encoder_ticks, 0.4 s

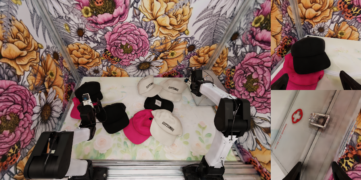R joints -2 115 88 -28 40 -54, 490 -430 149, 42 -66 -62, 42 -46 78, 54. L joints -1 84 21 50 -18 -3, 387 350 147, 93 29 -22, 30 -95 -2, 93. Camera -61 58 795, 64 -1 -76, -1 -100 0
2024,3351,3046,1735,2507,1432,54,2042,3009,2288,2615,1844,2012,93

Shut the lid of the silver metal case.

2044,3349,3022,1842,2482,1397,54,2042,3009,2288,2615,1844,2012,93
